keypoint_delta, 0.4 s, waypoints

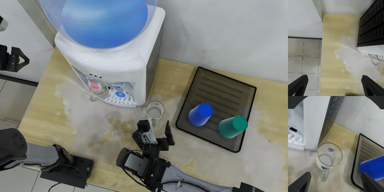R 44 694 143, 18 39 90, 92 -38 -2, 91. L -411 510 314, 11 90 43, 98 -2 -20, 92. Camera 806, 0 94 35, 100 0 0

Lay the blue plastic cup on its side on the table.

R536444513516590416469533512 L500500500
